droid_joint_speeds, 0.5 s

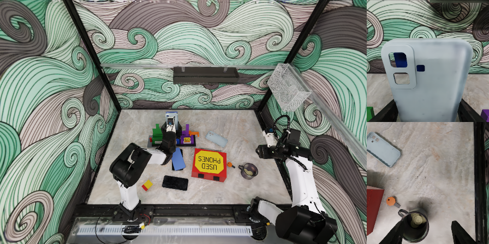R joints -20 65 59 -55 -12 -20, 266 -366 191, 52 3 -85, 6 -100 0, 60. L joints -32 106 45 56 -33 -3, 454 125 183, 100 1 -6, 1 -100 1, 74. Camera -120 60 894, 64 0 -77, 0 -100 1

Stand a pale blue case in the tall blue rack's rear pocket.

[0.00, 0.00, 0.00, 0.00, 0.00, 0.00, 0.35, 0.00, 0.05, -0.02, 0.08, -0.01, 0.00, 0.65]
